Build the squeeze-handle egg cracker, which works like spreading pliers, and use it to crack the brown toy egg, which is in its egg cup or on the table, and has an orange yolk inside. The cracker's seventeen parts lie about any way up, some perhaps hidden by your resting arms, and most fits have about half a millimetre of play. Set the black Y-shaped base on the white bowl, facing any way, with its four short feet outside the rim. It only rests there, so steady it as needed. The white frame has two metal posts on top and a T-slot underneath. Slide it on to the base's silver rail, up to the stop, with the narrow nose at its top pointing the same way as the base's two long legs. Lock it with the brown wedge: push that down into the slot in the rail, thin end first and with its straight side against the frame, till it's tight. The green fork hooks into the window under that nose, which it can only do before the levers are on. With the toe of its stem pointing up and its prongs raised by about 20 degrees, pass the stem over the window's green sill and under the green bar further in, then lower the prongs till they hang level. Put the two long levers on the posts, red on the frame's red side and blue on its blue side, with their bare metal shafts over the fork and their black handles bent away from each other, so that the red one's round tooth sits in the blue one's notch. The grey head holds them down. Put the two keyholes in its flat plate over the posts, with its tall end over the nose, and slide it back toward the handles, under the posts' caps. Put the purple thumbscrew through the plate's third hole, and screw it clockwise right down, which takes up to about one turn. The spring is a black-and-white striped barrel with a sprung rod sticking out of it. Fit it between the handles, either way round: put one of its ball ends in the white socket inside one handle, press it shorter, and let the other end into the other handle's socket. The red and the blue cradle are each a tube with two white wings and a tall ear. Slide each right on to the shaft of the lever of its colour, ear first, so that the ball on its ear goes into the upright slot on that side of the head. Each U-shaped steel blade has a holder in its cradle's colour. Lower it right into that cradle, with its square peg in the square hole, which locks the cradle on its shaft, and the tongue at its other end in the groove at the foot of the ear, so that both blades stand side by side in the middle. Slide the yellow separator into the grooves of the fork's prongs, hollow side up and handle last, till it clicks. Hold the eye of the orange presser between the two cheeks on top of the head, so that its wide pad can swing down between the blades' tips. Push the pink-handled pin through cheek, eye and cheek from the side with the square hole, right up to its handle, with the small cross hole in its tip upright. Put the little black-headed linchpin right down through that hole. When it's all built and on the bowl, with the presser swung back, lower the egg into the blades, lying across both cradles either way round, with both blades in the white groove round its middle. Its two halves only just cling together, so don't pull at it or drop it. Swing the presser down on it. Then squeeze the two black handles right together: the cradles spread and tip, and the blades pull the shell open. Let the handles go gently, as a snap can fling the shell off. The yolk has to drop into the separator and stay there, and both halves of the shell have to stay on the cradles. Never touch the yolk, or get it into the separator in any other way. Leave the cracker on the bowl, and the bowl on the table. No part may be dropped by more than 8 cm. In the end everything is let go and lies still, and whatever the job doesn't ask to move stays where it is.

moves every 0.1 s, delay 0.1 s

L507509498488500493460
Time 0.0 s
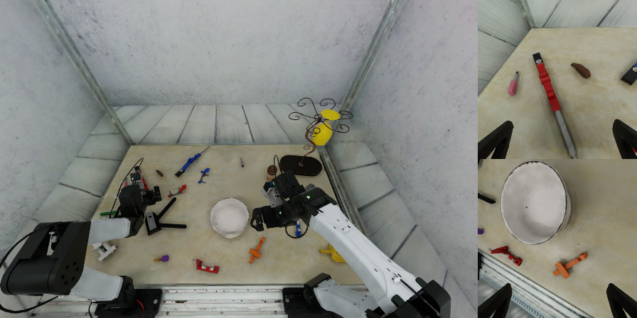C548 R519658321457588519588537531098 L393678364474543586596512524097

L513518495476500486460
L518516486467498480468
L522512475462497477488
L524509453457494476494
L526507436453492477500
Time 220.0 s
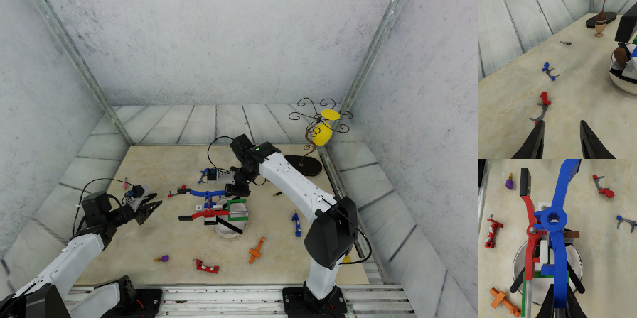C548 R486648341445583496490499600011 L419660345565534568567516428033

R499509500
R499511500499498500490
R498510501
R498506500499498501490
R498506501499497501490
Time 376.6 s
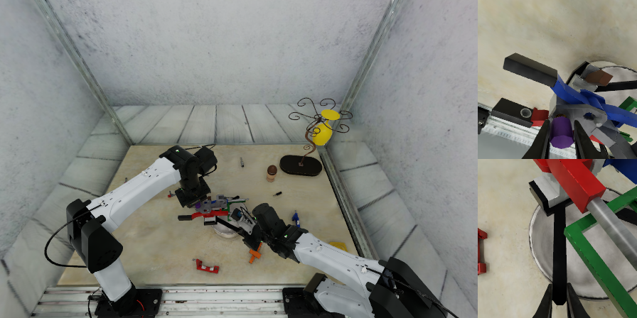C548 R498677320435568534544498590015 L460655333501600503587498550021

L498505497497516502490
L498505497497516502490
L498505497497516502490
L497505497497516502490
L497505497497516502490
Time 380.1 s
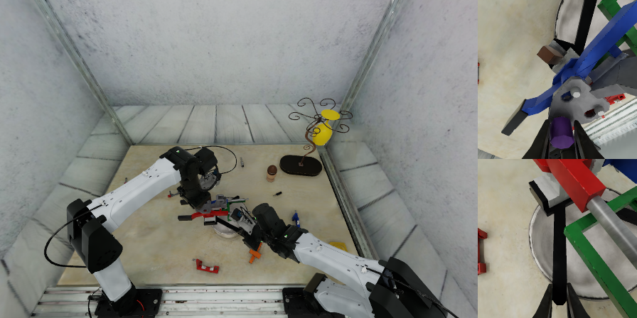C548 R498677320435568534544498590015 L459656336503600500570498428021

L495505497498516504490
L495505497498516504490
L495505498498516504490
L494505498498511504490
L494505498498507504490
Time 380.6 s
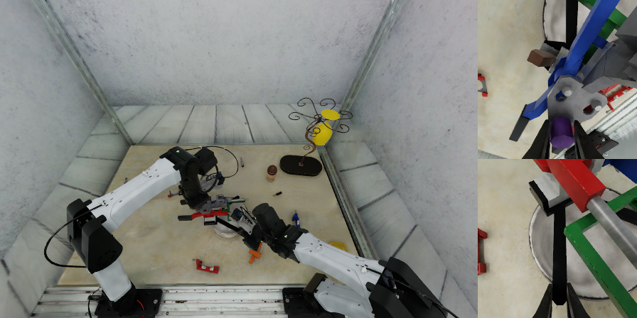C548 R498677320435568534544498590015 L459656336503600499555497417021

L494505498498503504490
L495505498498502504490
L495505498498501504490
L495505498498501504490
L494504498498500504490
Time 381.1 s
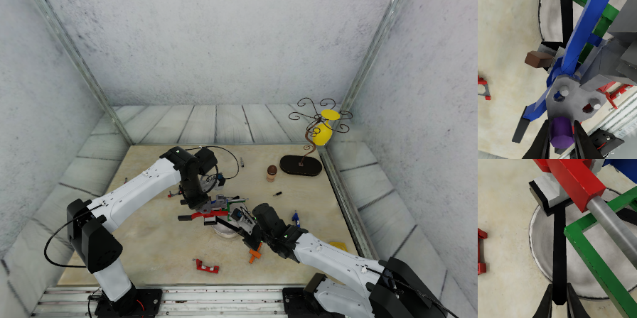C548 R498677320435568534544498590015 L459656336503600499552497414021

L494505498498500504490
L495502499499500503514
L496500499500500502514
L496500500500500502510
L497500500
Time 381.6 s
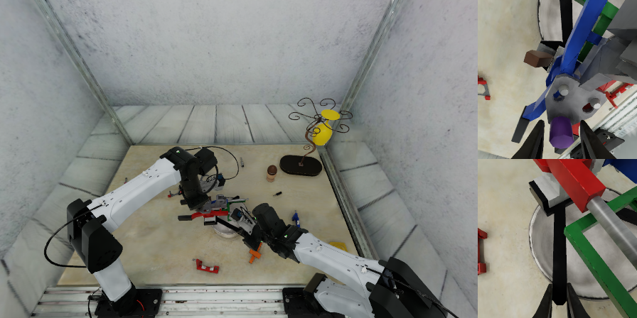C548 R498677320435568534544498590015 L459656336503600499551497414033

L497499500501493502500
L497499500501485502500
L497498500501479501500
L496498501501475501500
L496497501501473501500
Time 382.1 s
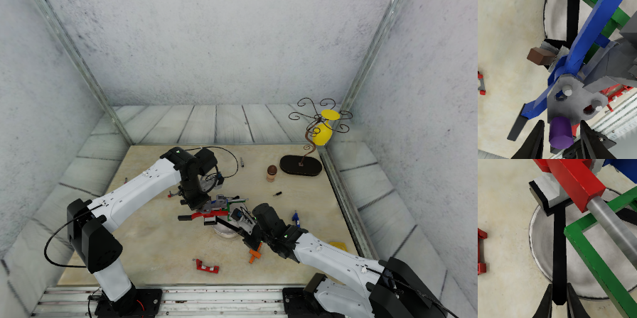C548 R498677320435568534544498590015 L459656335503600499560497420033

L497496501501472501500
L497496501501458501500
L497496501501443501500
L497496501501431501500
L497496501501425501500
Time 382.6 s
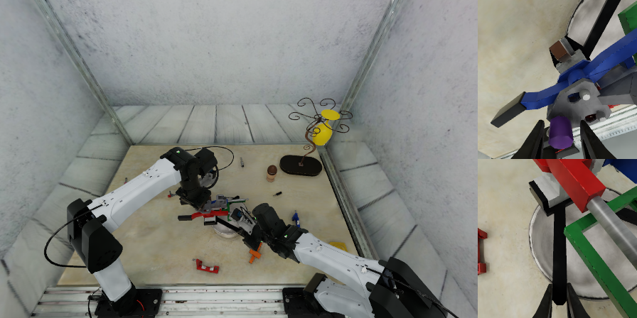C548 R498677320435568534544498590015 L459656334503600500589497455033

L497496501501422500500
L498496501501421500500
L498496501501420500500
L498496501501419500500
L498496501501419500500
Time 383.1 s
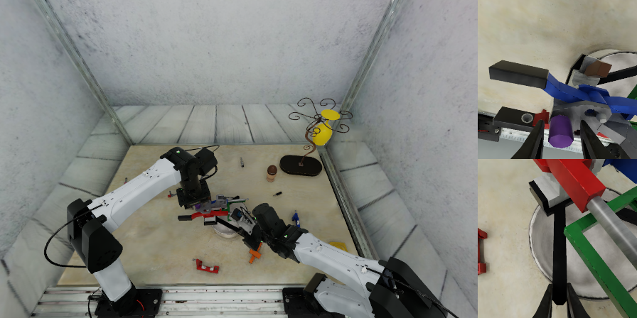C548 R498677320435568534544498590015 L460656332502600502591498542033

L497496501501419500500
L497496501501441500500
L497496501501462501500
L498496501501480501500
L498496501501489501500
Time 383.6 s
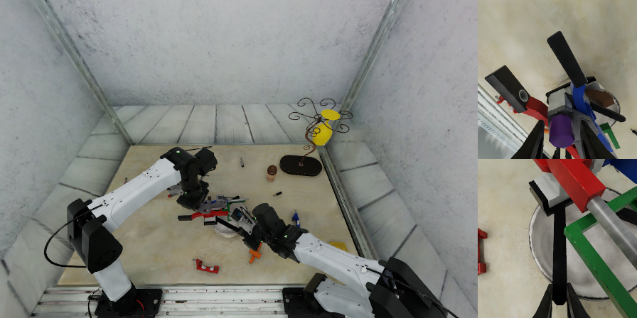C548 R498677320435568534544498590015 L462656332500600502540498592033

L498496501501493501500
L498496501501495501500
L498496501501496501500
L497496501501497501500
L497496501
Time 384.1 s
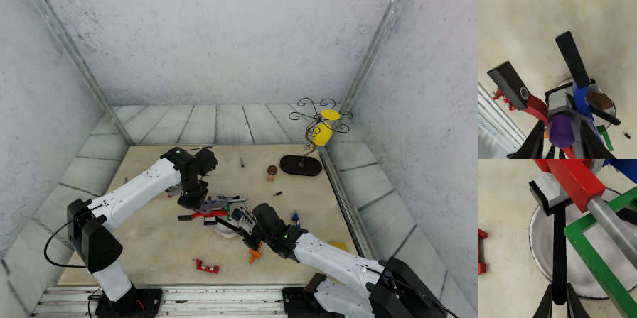C548 R498677320435568534544498590015 L463656332500600502535498594033

L498496501
L498496501
L498496501
L498496501
L498496501
L498496501
L498496501
L498496501
L497497501
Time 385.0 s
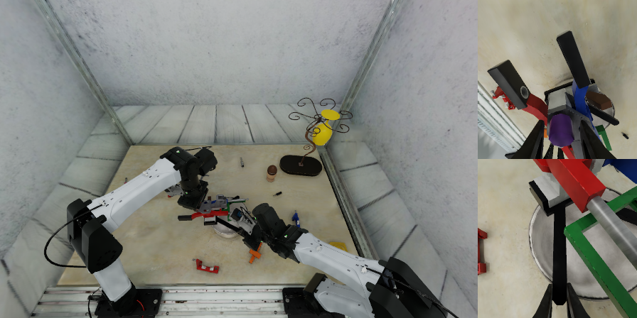C548 R498677320435568534544498590015 L463656332500600502533498594033

L497498501
L497499500
L498499500
L498500501
L498500501
L498500501
L498500501
L498500501501500501479
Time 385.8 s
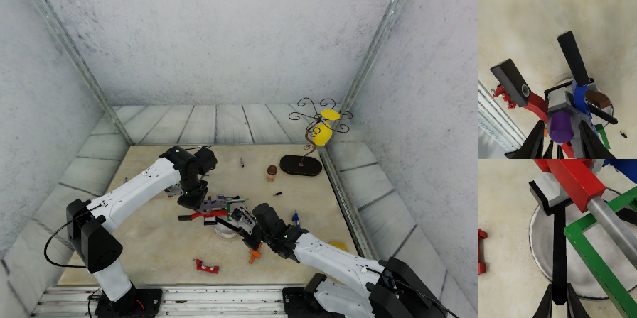C548 R498677320435568534544498590015 L463655332500600502533498595033

L498500501501501501479
L499500500500501501489
L499500500500501501492
L499500500500500501492
L498500500501500501492
hold
hold
L498500501
L498500501
L498500501
L498500501
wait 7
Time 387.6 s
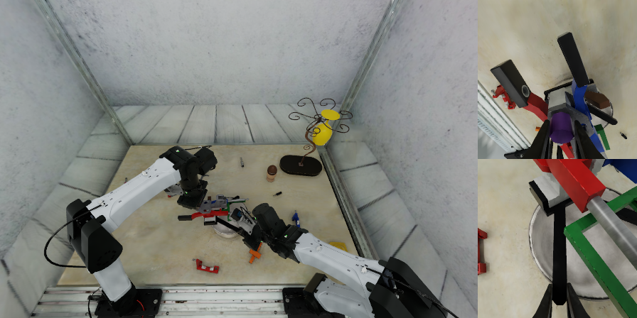C548 R498677320435568534544498590015 L463655332500600503533498595021

L499501500
L499501500499505500490
L499502499499509500490
L500502499499513500490
L500502499499515501490
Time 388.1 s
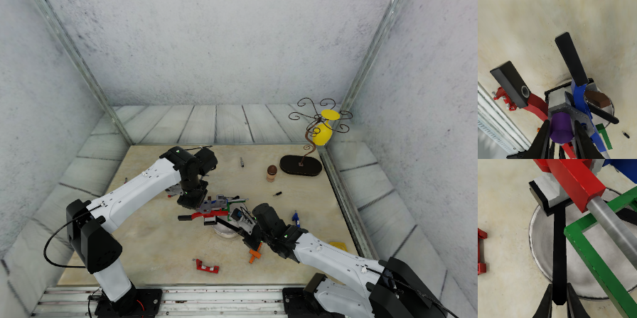C548 R498677320435568534544498590015 L462655332499600503536497593021

L500503499499516501490
L499503499499517501490
L499503500499517501490
L499503500499517501490
L500503500499518500490
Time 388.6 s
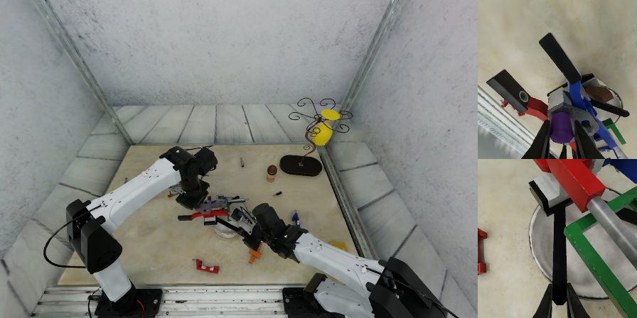C548 R498677320435568534544498590015 L462655332500600503552497586021

L500503499499518500490
L500503500499518501490
L500503500499517501490
L500503500499517500490
L500503500499517500490
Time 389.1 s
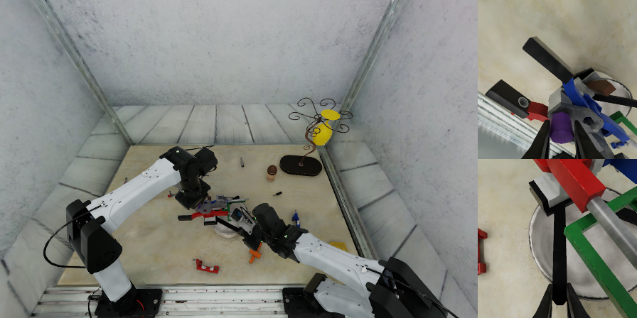C548 R498677320435568534544498590015 L461655332500600503567497574021

L500503500499518500490
L500503500499518500490
L500503500499518500490
L500503500499517500490
L500503500499517500490
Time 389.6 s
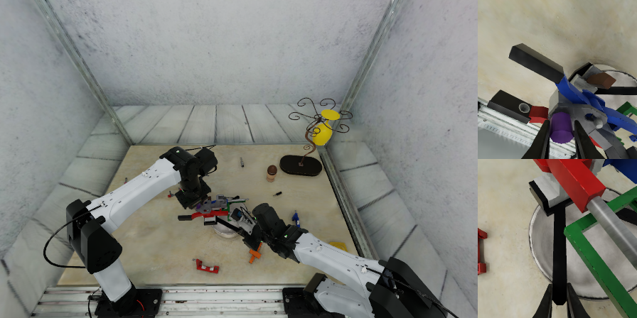C548 R498677320435568534544498590015 L461655332501600503580498560021

L500503500499517500490
L500503500499517500490
L500503500499517500490
L500503500499517500490
L500503500499517500490
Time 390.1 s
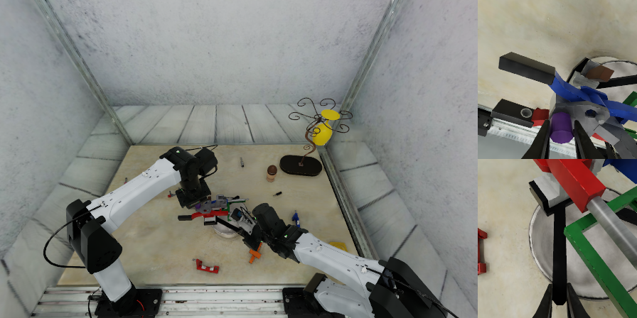C548 R498677320435568534544498590015 L460655332501600503590498544021

L500503500499522500490
L500503500499526500490
L500503500499530500490
L500503500499531500490
L500502500499532500490
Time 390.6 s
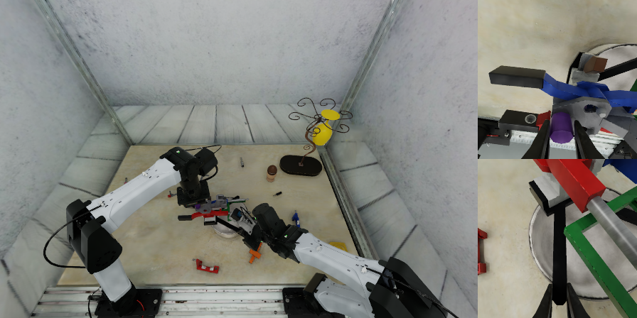C548 R498677320435568534544498590015 L460655332501600502598498519021

L500502500499533500490
L500502500499533500490
L500502500499533500490
L500502500499533500490
L500502500499533500490
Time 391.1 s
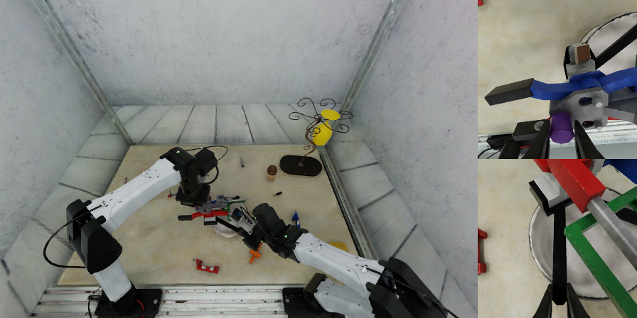C548 R498677320435568534544498590015 L459655333502600501598498482021

L500502500499533500490
L500502500499533500490
L500502500499533500490
L500502500499533500490
L500502500499533500490
